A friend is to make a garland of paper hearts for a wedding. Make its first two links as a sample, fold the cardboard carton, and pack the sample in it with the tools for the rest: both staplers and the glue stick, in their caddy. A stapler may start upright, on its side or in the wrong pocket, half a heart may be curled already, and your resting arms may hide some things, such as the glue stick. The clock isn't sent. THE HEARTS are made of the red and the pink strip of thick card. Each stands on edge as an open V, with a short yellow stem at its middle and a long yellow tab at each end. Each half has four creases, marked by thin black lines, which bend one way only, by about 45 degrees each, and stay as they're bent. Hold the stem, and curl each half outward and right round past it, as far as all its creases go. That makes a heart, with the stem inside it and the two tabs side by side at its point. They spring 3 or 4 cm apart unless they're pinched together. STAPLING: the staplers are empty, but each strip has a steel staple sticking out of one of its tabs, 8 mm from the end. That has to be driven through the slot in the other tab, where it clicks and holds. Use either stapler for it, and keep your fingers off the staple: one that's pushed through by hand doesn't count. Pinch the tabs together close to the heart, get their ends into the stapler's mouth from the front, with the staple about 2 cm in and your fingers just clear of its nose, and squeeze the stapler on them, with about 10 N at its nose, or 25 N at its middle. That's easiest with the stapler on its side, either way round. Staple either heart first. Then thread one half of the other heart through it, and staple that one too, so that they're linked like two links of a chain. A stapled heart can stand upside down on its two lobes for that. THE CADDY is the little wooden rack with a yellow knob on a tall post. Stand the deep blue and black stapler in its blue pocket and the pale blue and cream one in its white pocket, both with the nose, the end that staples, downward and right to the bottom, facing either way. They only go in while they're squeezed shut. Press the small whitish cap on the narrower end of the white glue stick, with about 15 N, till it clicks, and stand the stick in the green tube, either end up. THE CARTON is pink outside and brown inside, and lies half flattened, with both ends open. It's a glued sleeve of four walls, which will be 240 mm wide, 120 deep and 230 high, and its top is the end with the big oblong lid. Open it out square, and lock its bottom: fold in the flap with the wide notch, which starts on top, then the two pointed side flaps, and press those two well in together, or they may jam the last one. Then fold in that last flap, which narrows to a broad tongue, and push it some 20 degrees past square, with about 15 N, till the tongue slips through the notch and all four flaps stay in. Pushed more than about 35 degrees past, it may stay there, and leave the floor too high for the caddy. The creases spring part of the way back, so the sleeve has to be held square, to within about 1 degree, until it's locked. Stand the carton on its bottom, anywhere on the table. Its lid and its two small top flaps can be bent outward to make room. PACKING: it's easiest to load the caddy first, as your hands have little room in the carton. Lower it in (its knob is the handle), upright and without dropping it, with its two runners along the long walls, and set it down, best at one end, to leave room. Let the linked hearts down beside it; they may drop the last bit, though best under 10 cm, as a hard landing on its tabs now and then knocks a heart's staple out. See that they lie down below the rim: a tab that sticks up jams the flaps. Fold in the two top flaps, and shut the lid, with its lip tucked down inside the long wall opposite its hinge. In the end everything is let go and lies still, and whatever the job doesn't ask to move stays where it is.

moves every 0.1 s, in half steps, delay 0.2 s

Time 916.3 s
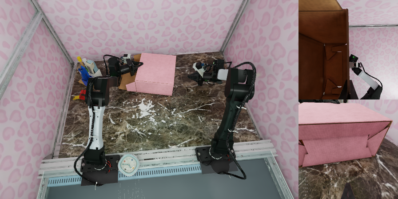C559 R555704414411534532532496595000 L482689429592499539499400500003

R505506492 L513520487494504501498
R503504492 L513520487494504501498
R505502494 L513520487494504501498
R505502494 L513520487494504501498
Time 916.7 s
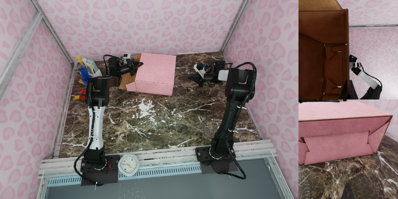C559 R556705413411534532533498594000 L482689429592499539499400500003

R505502494 L513518487494504501498
R505502494 L513520487494504501498
R503502494 L513520487494504501498
R505502494 L513520487494504501498
R505502494 L513520487494504501498
R505502494 L513520487494504501498
R503502494 L513520487494504501498
R505502494 L513518487494504501498
R504500496 L513518487494504501498
R504500498 L513520487494504501498
L513520487494504501498
L513520487494504501498
L513520487494504501498
L513520487494504501498
L513518487494504501498
L513520487494504501498
L513520487494504501498
L513520487494504501498
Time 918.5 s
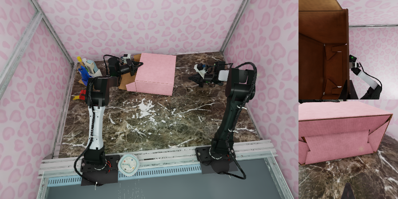C559 R556705412411533532533499594000 L482689429592499539499400500003

L513520487494504501498
L513456491504504500498
L512396497514504499498
L509386485514504501498
L506378474512504503498
L502354454521506508498
L495332439533508513499
